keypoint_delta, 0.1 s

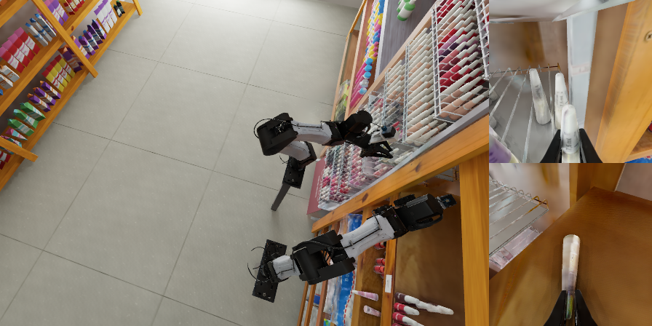R 592 784 167, 82 52 24, 29 0 -96, 10. L 538 793 374, 88 13 -46, -47 1 -88, 18. Camera 1019, 0 92 39, 100 0 0

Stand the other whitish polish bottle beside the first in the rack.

R501493501508491491502491510 L500500500508500516491500484
